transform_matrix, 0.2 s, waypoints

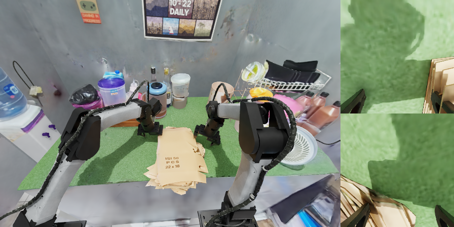R 345 -300 32, 8 14 -99, -39 -91 -16, 92. L 405 -27 23, 13 -16 -98, -15 -98 14, 92. Camera -83 -65 637, 73 -8 -67, -8 -100 4
right matrix: 0.918 -0.389 0.076 0.345 -0.396 -0.908 0.140 -0.300 0.015 -0.158 -0.987 0.032; gripper: 0.092
left matrix: 0.980 -0.147 0.134 0.405 -0.125 -0.979 -0.164 -0.027 0.155 0.144 -0.977 0.023; gripper: 0.092

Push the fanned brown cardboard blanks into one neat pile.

right matrix: 0.921 -0.381 0.084 0.344 -0.389 -0.910 0.141 -0.306 0.023 -0.163 -0.986 0.036; gripper: 0.052
left matrix: 0.976 -0.186 0.118 0.403 -0.153 -0.957 -0.246 -0.047 0.158 0.222 -0.962 0.035; gripper: 0.052
